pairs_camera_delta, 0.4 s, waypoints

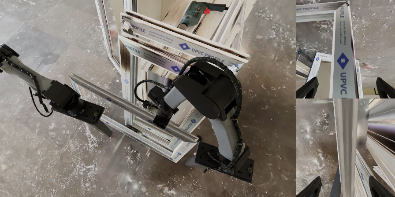R 71 106 846, -8 41 91, 49 -78 40, 76. L -495 -29 1083, 21 -4 98, -85 -51 17, 93. Camera 1285, 0 -37 -93

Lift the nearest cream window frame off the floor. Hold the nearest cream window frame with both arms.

R: position x=+1 y=+3 z=+10 rotation rx=-1.4 ry=-0.4 rz=-0.7 grip=-1 | L: position x=+11 y=+10 z=+8 rotation rx=-0.2 ry=+1.7 rz=-4.1
